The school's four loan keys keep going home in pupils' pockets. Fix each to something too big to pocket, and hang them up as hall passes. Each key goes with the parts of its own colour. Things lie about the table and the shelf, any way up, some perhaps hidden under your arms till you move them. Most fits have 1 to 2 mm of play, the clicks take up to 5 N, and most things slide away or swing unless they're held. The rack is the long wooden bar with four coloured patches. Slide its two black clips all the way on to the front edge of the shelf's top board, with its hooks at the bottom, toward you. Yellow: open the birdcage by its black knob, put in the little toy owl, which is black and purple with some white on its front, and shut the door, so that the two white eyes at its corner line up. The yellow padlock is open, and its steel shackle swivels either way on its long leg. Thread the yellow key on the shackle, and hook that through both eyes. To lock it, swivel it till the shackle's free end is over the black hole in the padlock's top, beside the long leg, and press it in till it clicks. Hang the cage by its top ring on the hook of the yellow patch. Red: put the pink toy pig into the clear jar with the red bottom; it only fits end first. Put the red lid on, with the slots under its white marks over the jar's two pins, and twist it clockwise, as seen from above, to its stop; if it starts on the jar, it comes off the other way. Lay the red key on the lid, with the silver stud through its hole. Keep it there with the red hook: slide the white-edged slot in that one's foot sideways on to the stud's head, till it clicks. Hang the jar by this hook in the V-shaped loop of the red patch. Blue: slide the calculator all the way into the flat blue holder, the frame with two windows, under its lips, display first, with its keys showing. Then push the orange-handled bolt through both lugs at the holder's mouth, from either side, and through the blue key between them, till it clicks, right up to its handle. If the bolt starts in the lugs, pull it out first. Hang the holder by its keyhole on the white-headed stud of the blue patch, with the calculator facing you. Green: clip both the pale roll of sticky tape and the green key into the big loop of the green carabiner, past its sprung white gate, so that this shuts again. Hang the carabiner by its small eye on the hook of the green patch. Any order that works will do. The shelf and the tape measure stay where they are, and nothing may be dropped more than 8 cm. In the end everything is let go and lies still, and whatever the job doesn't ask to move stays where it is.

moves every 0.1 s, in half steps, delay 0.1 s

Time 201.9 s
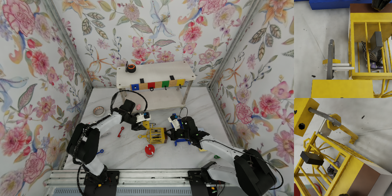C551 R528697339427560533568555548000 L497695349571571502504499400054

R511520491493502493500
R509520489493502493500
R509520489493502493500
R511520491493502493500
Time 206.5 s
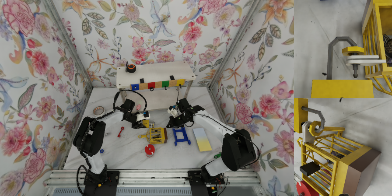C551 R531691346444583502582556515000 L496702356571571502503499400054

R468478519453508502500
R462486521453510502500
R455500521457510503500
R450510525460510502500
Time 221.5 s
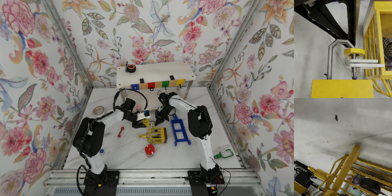C551 R513705355450578463586545478000 L496700356570572503505499400054

R456492502506498506500 L533500500
R450492500506496509500 L536500500
R445490500508494510500 L539500499499504494490
R443488498508494513500 L539500499500506493490
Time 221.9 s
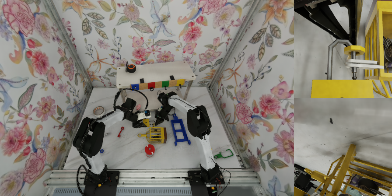C551 R513705356453580462588541476000 L496700357568573504507499400054

R444484501509494516500 L540500498500508493490
R447480501509494518500 L538502497499508490490
R446480502509494518500 L538502497499508490490
R447480501509494518500 L538502497499508490490
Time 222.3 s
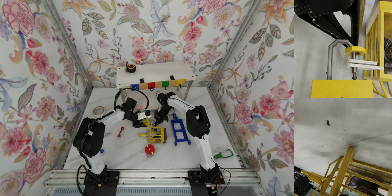C551 R513706355454580462589539475000 L496700357567574505508499400054

R447480501508494520500 L538502497499508490490
R447480501510492521500 L538502497499508490490
R447480501510492521500 L538502497499508490490
R447480501510492521500 L538502497499508490490
R458480501510492521500 L532502495499508490490
R468480501510490521500 L526502493499510490490
R477480502511490519500 L519502493499510490490
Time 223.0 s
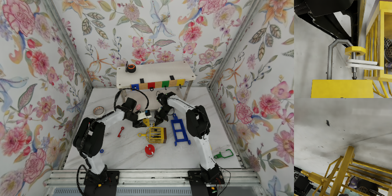C551 R513706355454580462589539475000 L496700357567574505508499400054

R487480501511490519500 L514502493499510490490
R496480499509492518500 L507502493499508490490
R504480501508496517500 L501502491498508489490
R506476506509498516500 L501504491497506491490
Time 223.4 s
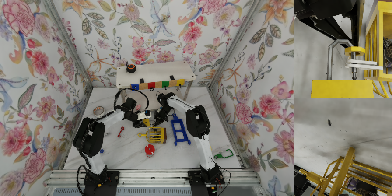C551 R513707355453579461588542478000 L497700357568573504506500400054

R511474509511498512500 L497506491496506492490
R514470512512498511500 L494508491496504495490
R519470511512498508500 L489510491495502497490
R522472507510498507500 L489510488493502496490
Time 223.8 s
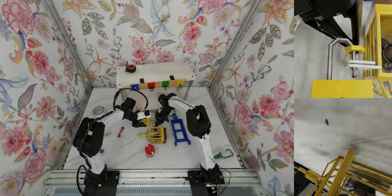C551 R514708355451577460587544478000 L496699357569572504504502400054

R523472506510500507500 L487510487493502496490
R523472501508500506500 L486510486492502497490
R521472502508498506500 L487512484492500497490
R512470503511498505500 L491512482492502497490
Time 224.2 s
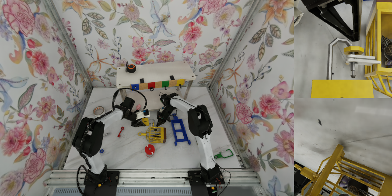C551 R516708355450577461587545478000 L495699358570571504504502400054

R508472503509498504500 L493512481492502497490
R507472500509498504500 L493514481491502499490
R506472502509498504500 L493514481491500499490
R506472502509498504500 L495514482491500499490
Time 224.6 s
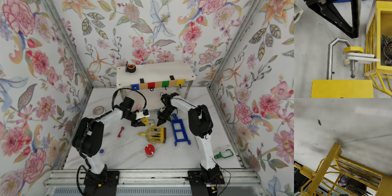C551 R517707355450577461586546478000 L495699358570571505504502400054

R505476503508498503500 L495514482491500499490
R504486501 L499508487494500498490
R506500499 L499506490
R504506498 L500506493
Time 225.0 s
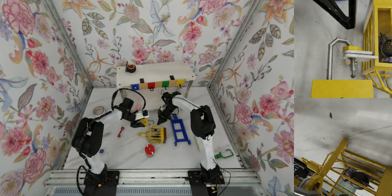C551 R517703356448578464586548481000 L494699357571570503504500400054

R503506499 L501506496
R501504498 L502504497
R500504500 L501504498
R500504500 L501504498
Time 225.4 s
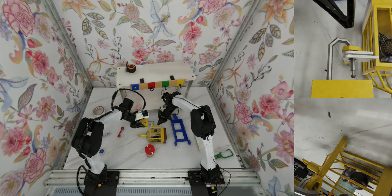C551 R517703356448578464586548481000 L494700356571570503504500400054

R500504500
R500504500 L498504499
R500504500
R500504500
hold
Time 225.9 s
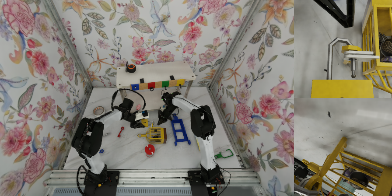C551 R517703356448578464586548481000 L494700356571570502504499400054

hold
R502504501
R502504501
hold
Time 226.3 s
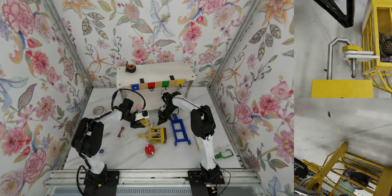C551 R517703356448578464586548481000 L494700356571570502504499400054

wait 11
L501506503
L499510504
L499516504
L501522503
L501520503
L501516503
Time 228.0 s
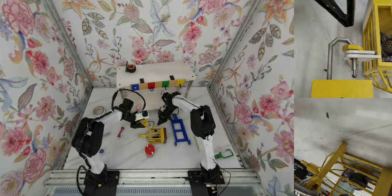C551 R518704356449578463586548481000 L494701356571570502504499400054

L501510506
L501508506
L502508504
L502506504
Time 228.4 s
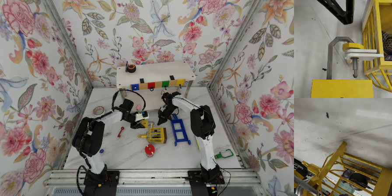C551 R518704356449578463586548481000 L494702356571571502504499400054

L502506504
L501502506
L499500504
hold
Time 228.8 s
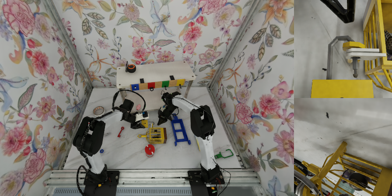C551 R518704356449578463586548481000 L494703356571571502504498400054

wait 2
L500494500
L500488500499500502490
L500488500
L500488500
L501488503
L501486503
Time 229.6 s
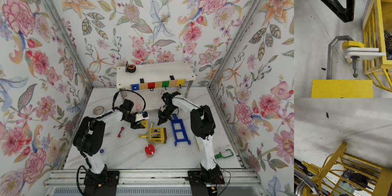C551 R518704356449578463586548481000 L494703356571571501504498400054

L501488506
L501490506
L501492506
L499494504
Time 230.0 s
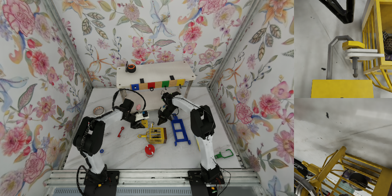C551 R518704356449578463586548481000 L494702356570571501504497400054

L499496504
L501496503
L502496501
hold
L499496502
L499496502
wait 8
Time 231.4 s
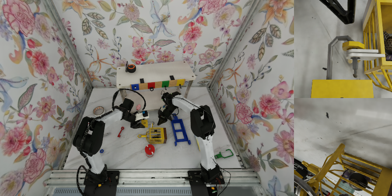C551 R518704356449578463586548481000 L494702356570571501504498400054

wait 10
R494502501
R489504502499500502500
R485506504
R484506506
R481506504
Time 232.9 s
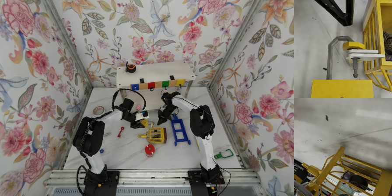C551 R517705356449578463586547480000 L494701356570571502504498400054

R477504502499498504500
R480502501
R486500500
R488496499
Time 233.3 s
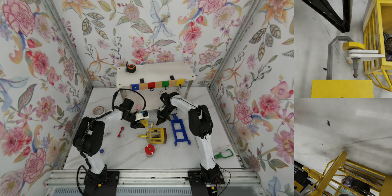C551 R516706357449578463586547480000 L494701356570571502504498400054

R488494499
R489496498
R489496498
R489496498
R492496497
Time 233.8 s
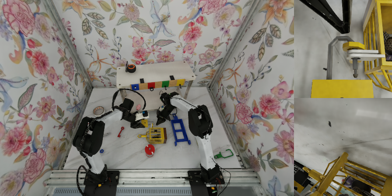C551 R515706357449578463586547481000 L494701356570571502504498400054

R496498499
hold
hold
hold
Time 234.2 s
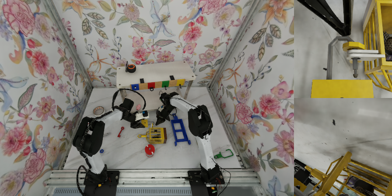C551 R514705357448577462585548481000 L494701356570571502504498400054

R494500501 L506500502
R487500501500502500500 L511502502
R480500501 L512502503
R477500499 L515502503
R477500499 L517504504
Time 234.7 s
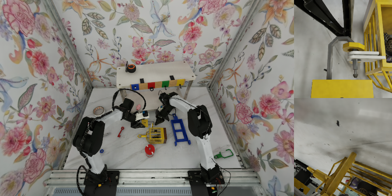C551 R513705357448577463585549480000 L494701356570571502504499400054

R478500500 L517504504
R477500502 L518506505
R474498502 L520504506
R469496499 L526504505
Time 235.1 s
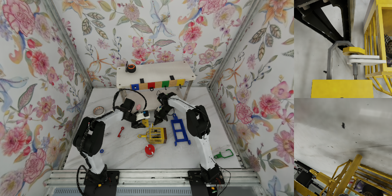C551 R511706357448577462585548479000 L495701356570572502505498400054

R463494497 L531502504
R463492497 L533502505
R459490497503498507500 L536502504
R460490495504496508500 L536500504
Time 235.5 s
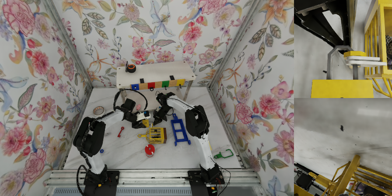C551 R510707357450578462587545477000 L495702356569573503507498400054

R460490495503496509500 L534500503
R458488494505494511500 L534500503501506496490
R458488494505494511500 L534500503501506496490
R458488494505494511500 L534500503501506496490
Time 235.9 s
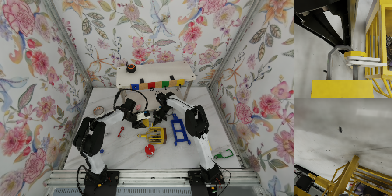C551 R510707357451579462587543477000 L496702356568573503508497400054

R458488494504494512500 L534500503502506494490
R458488494504494512500 L534500503502506494490
R458488494504494512500 L534502503502506494490
R471488493506494513500 L528500502502508494490
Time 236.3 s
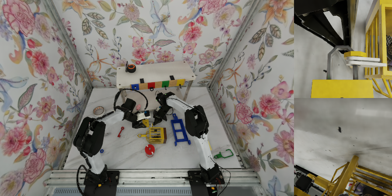C551 R510707357452579462587543477000 L495702356568574503508497400054

R481488492506492513500 L520502499502510494490
R493490493506492513500 L513502499502508494490
R502490494506492513500 L507502500500508493490
R501488496504494512500 L507502500499508494490
R508484498505496511500 L501502498499506494490
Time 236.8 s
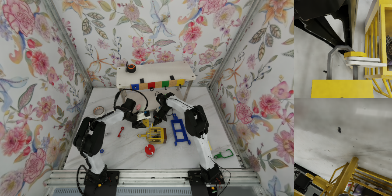C551 R510708356451578461587545479000 L496702356568573503506498400054

R514482500506498509500 L499502497496506495490
R519484501504498508500 L497502498496504495490
R516480501506498506500 L498504496496504495490
R518476502507500504500 L493504496
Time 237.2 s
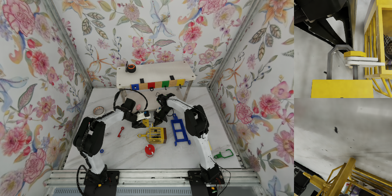C551 R511709356449576460586546480000 L496701356569572503505499400054

R523478501508500503500 L492506494
R528478502508500503500 L489506495494500498490
R527476503508500503500 L487506494494500498490
R519474503508498503500 L490508493493500500490
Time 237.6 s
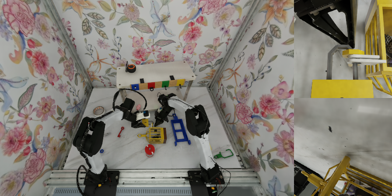C551 R513709356449576460586547479000 L495701357570572503504500400054

R516476501508498503500 L491508492494500498490
R513476499506498502500 L494508491494500498490
R512476501506498502500 L494508491494500498490
R512476501506500502500 L494508491493502500490
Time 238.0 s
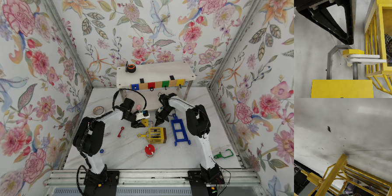C551 R513709356448576460586547479000 L494701357570572503505500400054

R512476501506500502500 L494508491
R511478498 L496508492
R507484497 L497506493
R505496496 L499508494
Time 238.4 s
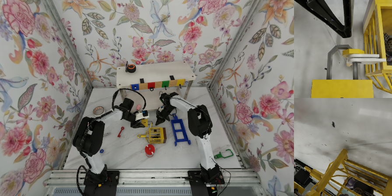C551 R514706357447576463585549480000 L494701356570571502504498400054

R503506495 L499506497
R503508495 L501506498
R502506497 L500506500
R501504498 L501504503
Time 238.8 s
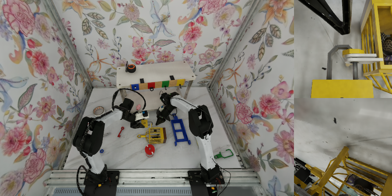C551 R515705356447576462585550481000 L494701356570572500504497400054

R500504500 L501502503
R500504500
R502504501
R502504501
R502504501
R500504500
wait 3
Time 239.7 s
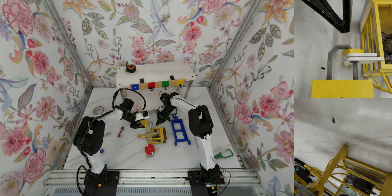C551 R515705356448576462585549481000 L494702356570572500504496400054

hold
R524506504503502495540 L498504489499502502514
R550510507507504490540 L494506477493506503512
R565504503508504491532 L475488476493504503511
R569486508514506497507 L459468478493504503500
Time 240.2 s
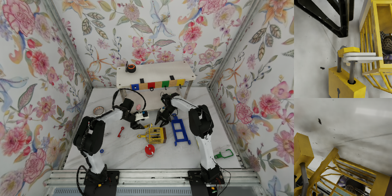C551 R519708355450578461587545479039 L493702355569572498503495400065

R556458499522502510500 L447448496497494501500
R544442491525498517500 L445432511502488501500
R523434479531488523500 L441434499501478503500
R505430474533482527500 L437446487495470504500
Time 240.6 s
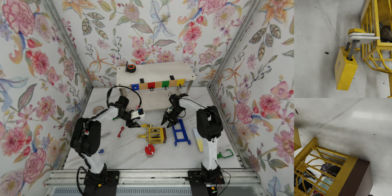C551 R530704353449579467586547478044 L485696357568573501507495400065

R487436470533472527500 L429462470490460508500
R478440468532466524500 L424480459484454513500
R464452471531458518500 L420494454478450514500
R453462469528454512500 L419496459478450514500
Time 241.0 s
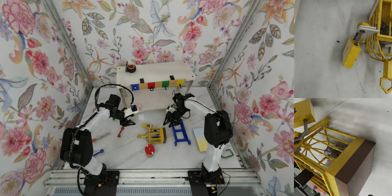C551 R530696349446579473583555496044 L476687355567573513524495403065

R451468470529450507500 L418498460478448514500
R453466476531450504500 L419498459480448516500
R459464482534452503500 L419498459480448516500
R463466483532452502500 L419498459480446516500
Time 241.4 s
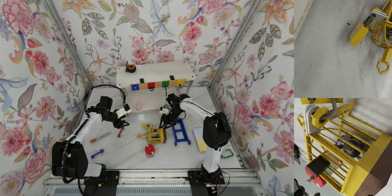C551 R522692343452582469579556526044 L463682351558578525549492413065

R466468482532452499500 L418500460478446514500
R466468482532450499500 L419502459478446514500
R465472484532450499500 L416504454476444515500
R465478484530450498500 L413506450475442517500
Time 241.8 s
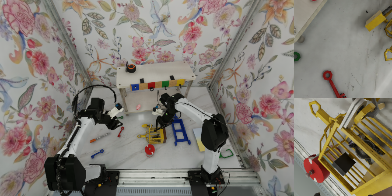C551 R516688340459586470571551548044 L453679348548581533567491426065

R466484487529450496500 L399494450476434518500
R464488488529450496500 L388482452479428517500
R464498493529452493500 L388470459483428518500
R464504496528452490500 L393464465489432517500
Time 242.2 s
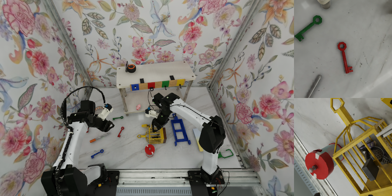C551 R510684336467590474556542571044 L438676342532587538587490451065

R466510501529452488500 L406468469490438515500
R463510505529452488500 L411474467490442515500
R465516510529454486500 L415474470490444515500
R462520513530454484500 L415472470490446515500
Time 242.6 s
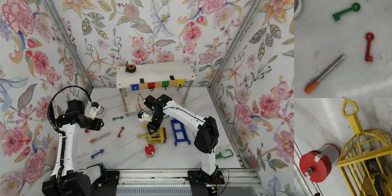C551 R504685334477595479539528588044 L424670339514589542598494479065

R461528515529456481500 L439482476492460512500
R460534517528458480500 L464494481493474507500
R460542517526460479500 L483506486492486504500
R461548519524462478500 L488508489495490504500
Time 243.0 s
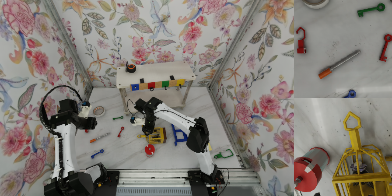C551 R497689334489599488520514597044 L416666337504590543600498495065

R463556519523464477500 L488506492497492505500
R463558519524464475500 L487504494497492505500
R476542515517474482500 L490504493497494505500
R487522513512484489500 L493504496498494503500
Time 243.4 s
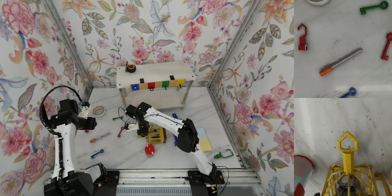C551 R491697336501600497503503600044 L416667336502591541600499498065

R498506511508494496500 L498502496
R498498511506496499500 L499502497
R496498509
R497498508
